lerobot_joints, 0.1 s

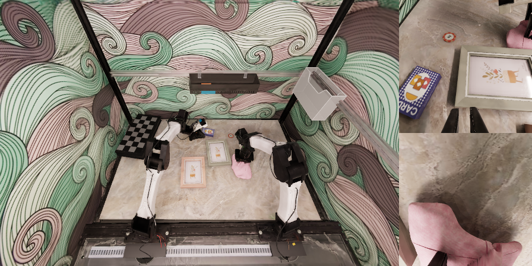R joints 16 119 82 -51 1 25, 374 -192 21, 5 -1 -100, -14 -99 0, 30. L joints -15 146 127 -44 50 55, 525 40 91, 10 -81 -58, -99 -13 1, 13. Camera -129 69 885, 65 -1 -76, -1 -100 0
{"right_j1.pos": 16.4, "right_j2.pos": 118.5, "right_j3.pos": 81.9, "right_j4.pos": -50.9, "right_j5.pos": 0.6, "right_j6.pos": 24.8, "right_grip.pos": 32, "left_j1.pos": -15.2, "left_j2.pos": 145.6, "left_j3.pos": 126.9, "left_j4.pos": -44.2, "left_j5.pos": 49.5, "left_j6.pos": 55.2, "left_grip.pos": 14}

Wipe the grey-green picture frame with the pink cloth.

{"right_j1.pos": 16.7, "right_j2.pos": 117.9, "right_j3.pos": 82.3, "right_j4.pos": -52.8, "right_j5.pos": 0.1, "right_j6.pos": 24.6, "right_grip.pos": 0, "left_j1.pos": -15.2, "left_j2.pos": 145.6, "left_j3.pos": 126.9, "left_j4.pos": -44.2, "left_j5.pos": 49.5, "left_j6.pos": 55.2, "left_grip.pos": 13}
